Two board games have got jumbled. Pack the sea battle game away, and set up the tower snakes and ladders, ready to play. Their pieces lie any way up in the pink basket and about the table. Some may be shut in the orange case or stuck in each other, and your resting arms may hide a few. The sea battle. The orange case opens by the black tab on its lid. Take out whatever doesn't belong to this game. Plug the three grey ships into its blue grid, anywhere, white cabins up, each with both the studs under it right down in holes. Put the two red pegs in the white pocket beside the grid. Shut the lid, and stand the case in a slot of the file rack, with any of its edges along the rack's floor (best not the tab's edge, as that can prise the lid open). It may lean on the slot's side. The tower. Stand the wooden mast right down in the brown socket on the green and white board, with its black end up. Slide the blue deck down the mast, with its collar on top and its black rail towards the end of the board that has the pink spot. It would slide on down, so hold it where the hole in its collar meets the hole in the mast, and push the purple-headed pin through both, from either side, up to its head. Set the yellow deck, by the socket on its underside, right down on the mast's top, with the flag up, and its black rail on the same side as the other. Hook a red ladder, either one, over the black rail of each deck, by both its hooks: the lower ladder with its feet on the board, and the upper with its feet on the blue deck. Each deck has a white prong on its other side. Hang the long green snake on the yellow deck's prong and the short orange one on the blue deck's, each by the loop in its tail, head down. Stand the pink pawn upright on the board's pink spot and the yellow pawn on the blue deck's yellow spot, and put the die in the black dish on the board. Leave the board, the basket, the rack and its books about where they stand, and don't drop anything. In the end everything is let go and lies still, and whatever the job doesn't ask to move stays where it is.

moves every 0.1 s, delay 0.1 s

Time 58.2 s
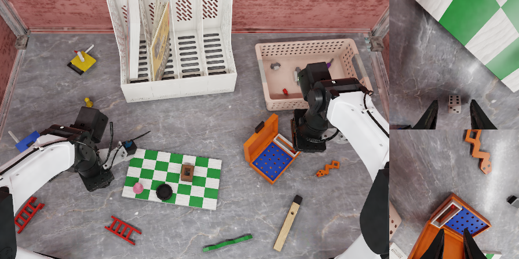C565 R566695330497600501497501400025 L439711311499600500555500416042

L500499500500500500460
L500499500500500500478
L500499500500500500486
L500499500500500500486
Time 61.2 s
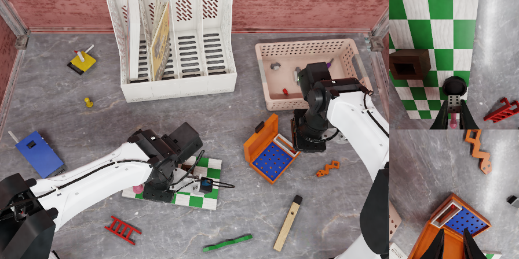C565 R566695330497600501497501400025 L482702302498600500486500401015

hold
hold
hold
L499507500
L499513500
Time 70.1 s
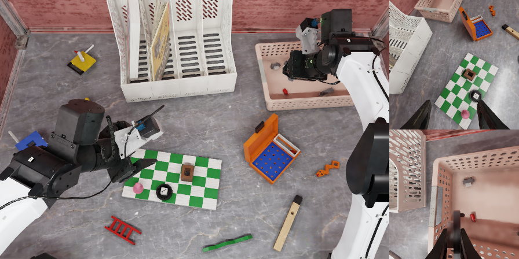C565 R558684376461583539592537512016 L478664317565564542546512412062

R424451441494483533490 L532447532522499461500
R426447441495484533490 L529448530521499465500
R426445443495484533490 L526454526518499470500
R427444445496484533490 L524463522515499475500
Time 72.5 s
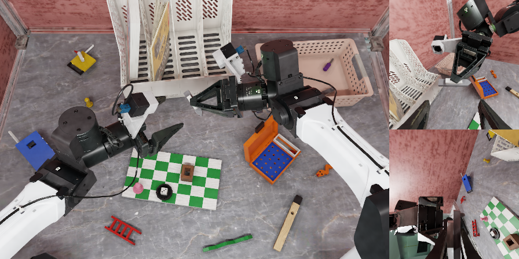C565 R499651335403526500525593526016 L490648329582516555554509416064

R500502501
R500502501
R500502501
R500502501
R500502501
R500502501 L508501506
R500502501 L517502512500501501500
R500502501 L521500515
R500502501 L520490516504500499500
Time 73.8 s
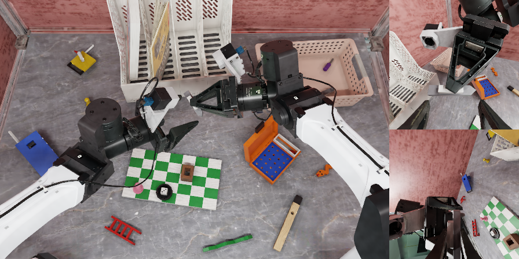C565 R499652335403526500525593526016 L499655334582522552552507415064

R500502501 L503481505506499497500
L502481504506500497500
L502482503505500497500
L502482503505500497500
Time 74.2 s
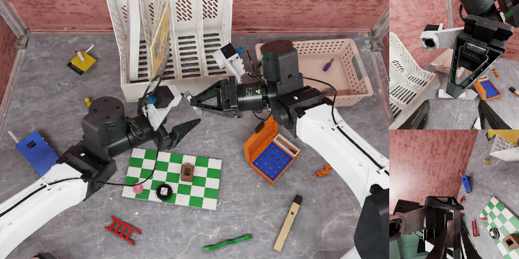C565 R499652335403526501525593526016 L499654334582522553553507416064

L502483503505500497500
L502484503505500497500
L502485502504501497500
R500502499 L502486502504501497500
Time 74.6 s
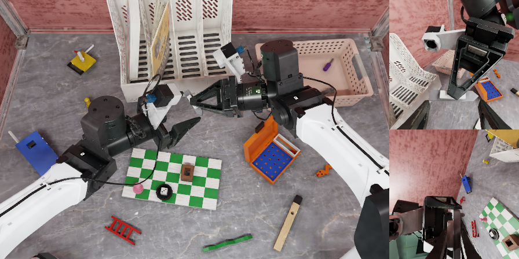C565 R499651335403526501525593527016 L499654335581521554554508416064

R500502499 L502487501504501498500
R500502498 L502488501504501498500
R500503498 L501488500504501498500
R500503498 L501489500504501498500
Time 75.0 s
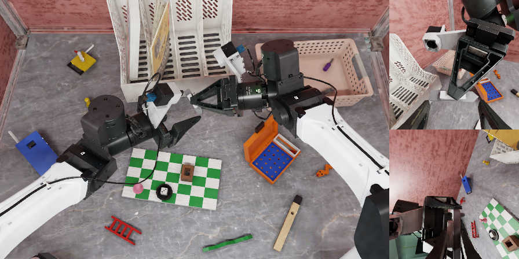C565 R499652335403526501525593526016 L499651335582518555554509416064

L501497498
R500496499 L498518495495500503500
R500493500503500501490 L497524495493500505500
R500493500503500501490 L500500500500500500500
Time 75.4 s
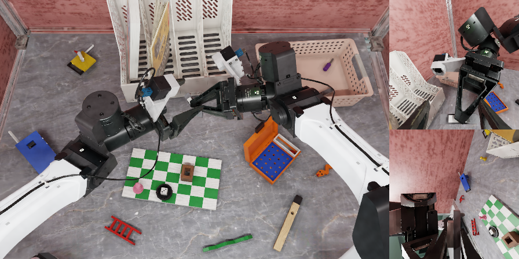C565 R499654335404527500527594523016 L500645336583511555554512417064

R500493500503500501490 L500500500
R500494500503500501490 L500497500
R500494500503500501490 L500498500
R500494500503500501490
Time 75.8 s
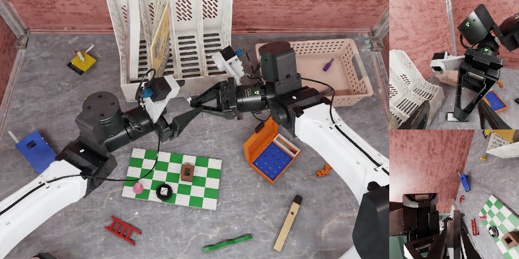C565 R499654335404527500526594523016 L500645336583511555554512417064

R500494500
R500495500
R500495499
R500496499
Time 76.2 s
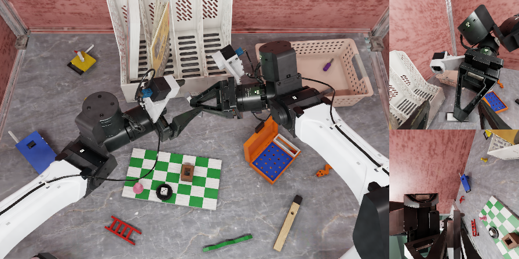C565 R499653335404526501526594524016 L500645336583510555554513417064

R500498500 L500502500
L500502500
L500503500
L500502500
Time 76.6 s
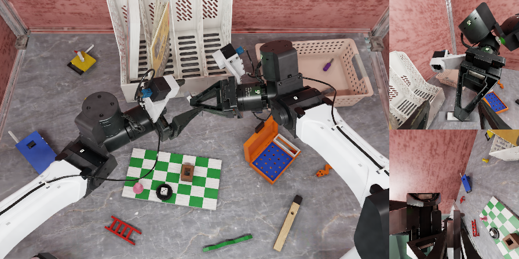C565 R499652335403526501525593525016 L500644336583510555554513417064

L500502500
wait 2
L500505499498500501500
L500509499496501502500
L499512498495501503500
L499515498494501503500
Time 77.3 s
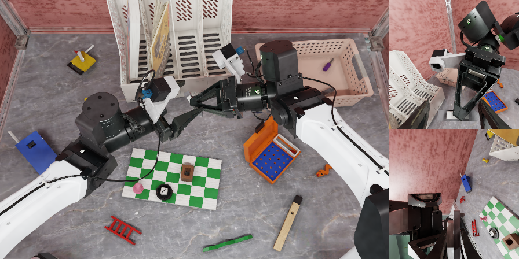C565 R499652335403526501525593525016 L500645336583511555554512416064

L499517498494501503500
L498518497493501503500
L499515498494501503500
L499511499495501502500
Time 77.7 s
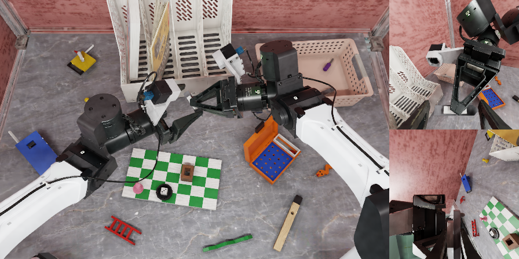C565 R499652335403526501525593525016 L500648335583514554553511416064

L499508500496500502500
L499507500497500502500
L499507500497500502500
L499506501
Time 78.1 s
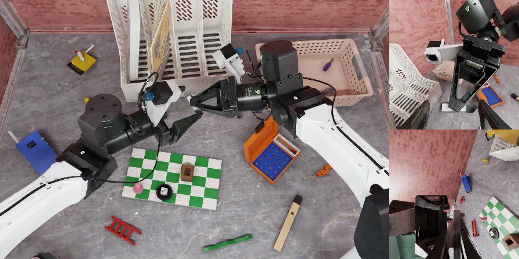C565 R499652335403526501525593525016 L500649335583516553552510415064

L499505501
L500503500
L500501500
L500500501500500500460
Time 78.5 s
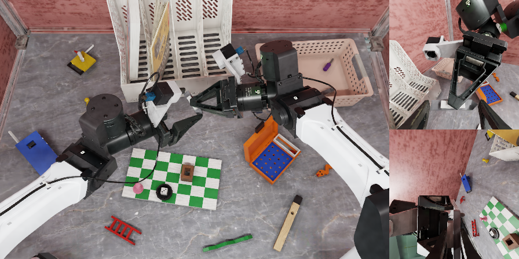C565 R499652335403526501525593525016 L500650335583517553552509415064

L500500501500500500460
L502500498500502500460
L501498501500500499470
L501498501500500499470
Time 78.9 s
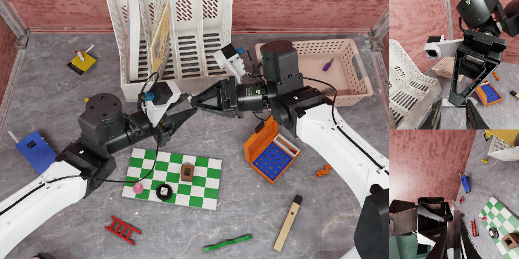C565 R500652335404527501526593525016 L499651335583518553552509415031

L501498501500500499470
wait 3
L501498501
hold
hold
L501498501
L501498500
L501498500
R499498499 L501497500
R499498499 L501497500
L501498500
L500498500
R499498499501499501534 L500498500
R499499499501499501534 L500498500
R500499499500499500527 L500498500
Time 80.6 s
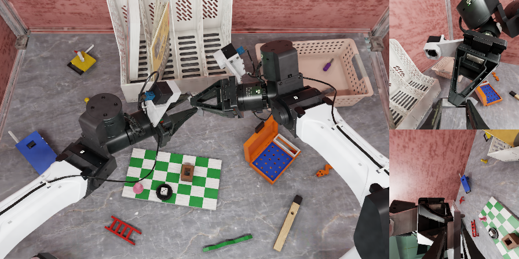C565 R499652335403526500525593526048 L500651335583517552552507415030

R503502501 L498499501
R504503503498502499500 L498500500
R504505502497502498500
R504505502497502498500
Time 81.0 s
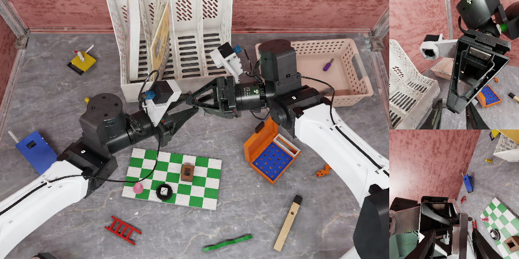C565 R498651334403525499524593528049 L500650335583517552552507415030

R503505501497502499500
R502504501
R502503502
R502503502
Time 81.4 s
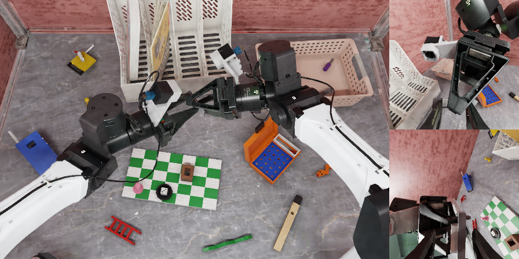C565 R498651334403525499524593526049 L500650335583517552552508415030

R502503502
R502503501
R501502501
hold
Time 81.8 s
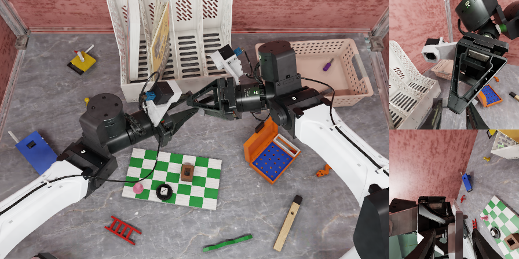C565 R499652334403526500525594524049 L500651335583517552552509415030

R500498501
hold
hold
hold
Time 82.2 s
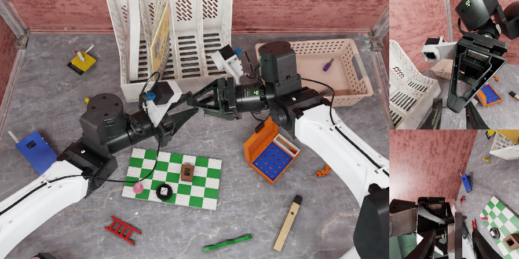C565 R499652334403526500525594525049 L500651335583517552552508415030

hold
hold
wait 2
R516496499500499499500 L509486504496498501490
R531494498 L518470508491496503490
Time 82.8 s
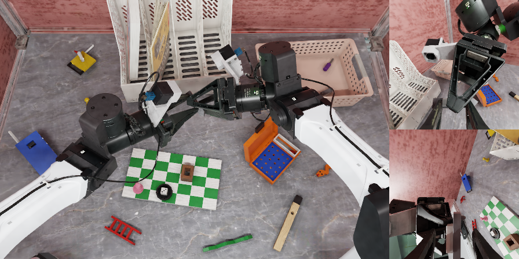C565 R499653335403526500525593525049 L500650335583518552552508415030

R541484501502501496500 L536452508488493504490
R542475502504501492500 L548442510486490504490
R545476512506504484500 L561457506485487504490
R548484521506507477500 L572474498485487505490
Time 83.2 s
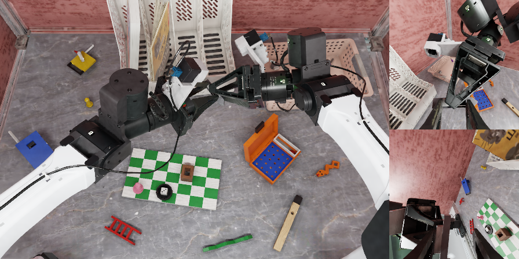C565 R514639340404527508528590534050 L514634337578530554556502417030

R553502533507510470500 L575510489486488506490
R556517546509514463500 L579545478484491507490
R558534556511516460500 L579576465484497508490
R559538558512515461500 L574588462486500508490
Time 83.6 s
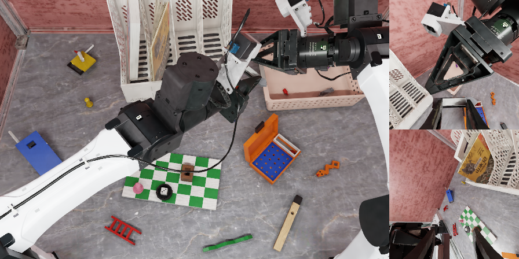C565 R531633356417548527555572541050 L539636331572538558563498422030

R559545553512514463500 L543588486491492507490
R559548554514514465500 L525582502496487505490
R551558551514512468500 L516584499498488502490
R545564553515511471500 L513588493499490502490
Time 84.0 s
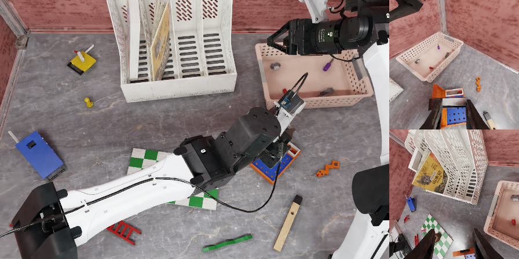C565 R548646371442567546581544538050 L550663324566550556566498425030

R539573552514510474500 L504585490500492501490
R535572552515509477500 L498577492501493499490
R529573549515508480500 L491564495502493498490
R525574546515507482500 L489556497502494497490
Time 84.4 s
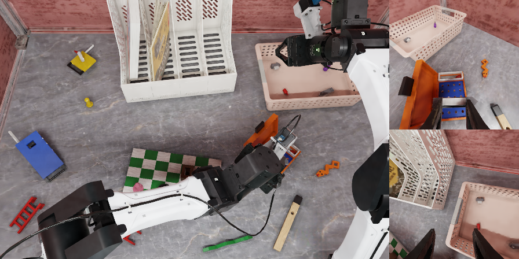C565 R558671383463574556592521533050 L549689318561555557568500427030

R519570539513505485500 L493541499502495496490
R515564535513504488500 L497531501502496496490
R510555529511503490500 L501524503502496497490
R506551525510502492500 L501524503501497498490
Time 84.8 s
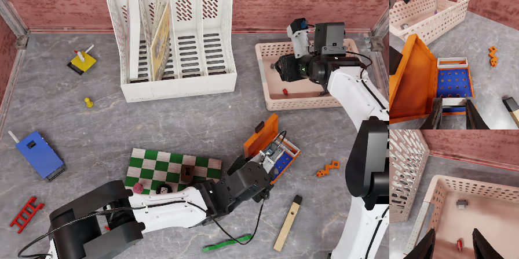C565 R564695390476574563595506529050 L547698318561553559570500428030

R502532518507501494500 L499523501500497499490
R499516512505500496500 L497521500500497500490
R498504508504500498500 L496518500500497501490
R497500506503499499500 L496517500499497501490
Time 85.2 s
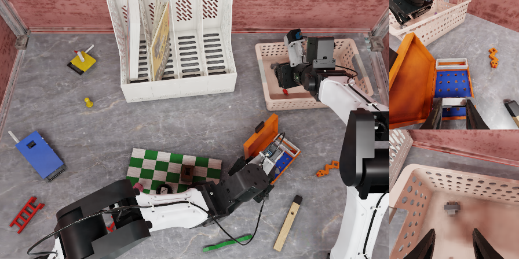C565 R566702394480572567596501528050 L548699318562551560570499428030

R496503503 L496518500499497502490
R496505501 L496518500499497502490
R497505500 L496517500499498502490
R497506500 L496511499
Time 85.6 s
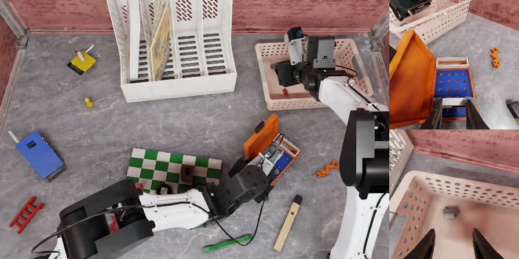C565 R566702395480570568596500528050 L547703318560552560571500429030

R498506499 L498504500
R497505499 L500498501
R498502500 L501497501
R498500500
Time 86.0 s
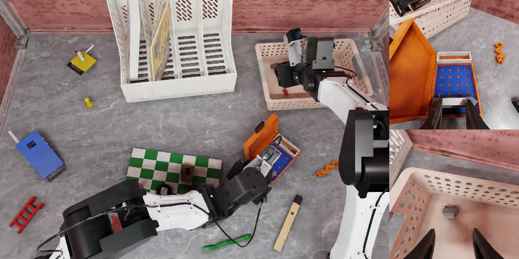C565 R566703395480571567596500528050 L547704318560552561571500430030

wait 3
L500500499
L499501497
L499501497
L499501498
hold
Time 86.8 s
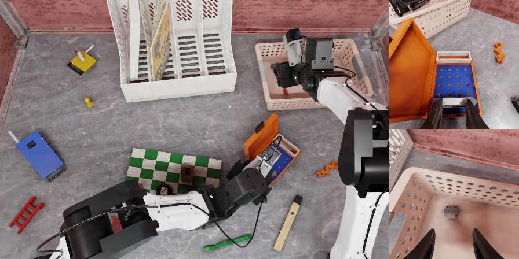C565 R565703395480571567596500528050 L547704318560552561571500430030

hold
hold
L499500499
hold
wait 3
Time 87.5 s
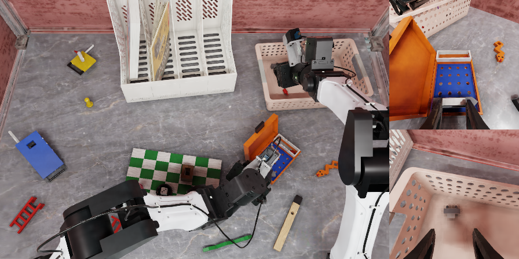C565 R565703395480571567596500528050 L546705317560552561571500430030

hold
L499502499500500501490
L499504499
L499504500
L499504500
L499503500
L499504500
L500503500
L500503500
L500503500
L500503500
L500503500
L500503500
L500502500
hold
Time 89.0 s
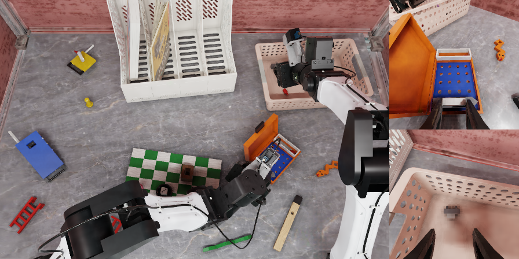C565 R565703395480571567596500528050 L546706317559553561571500430030

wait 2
L500503500500500499490
L500506500501500498490
L500506500
L499505500
hold
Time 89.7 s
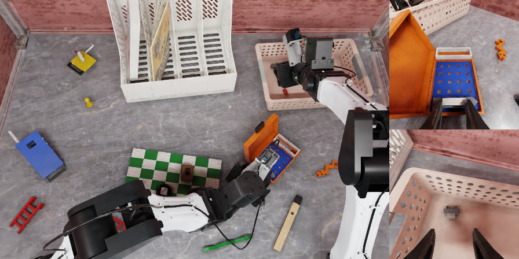C565 R565703395480571567596500528050 L547707317560551561572500430030

L499502499
L499502499
L499502500
L499502499
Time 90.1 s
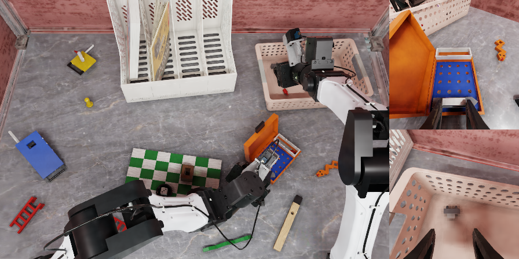C565 R565703395480571567596500528050 L547707317560551561572500430030

L499502499
L499502500
L499502500
L499502500
